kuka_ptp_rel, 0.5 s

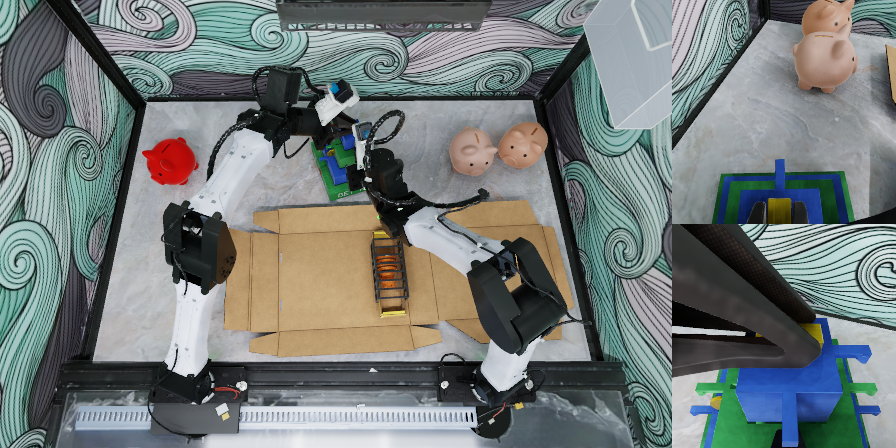R joints 33 114 70 18 12 6, 493 -38 146, 86 29 -42, 31 -95 0, 1. L joints -20 139 128 -30 44 30, 535 -22 183, 27 -84 -47, -95 -31 2, 12. Camera 39 10 893, 35 0 -94, 0 -100 0

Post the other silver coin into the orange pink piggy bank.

R: PTP_REL {A1 0.82, A2 -4.75, A3 -6.89, A4 2.95, A5 1.82, A6 1.01}
R: GRIP(0.0)
L: GRIP(0.0)
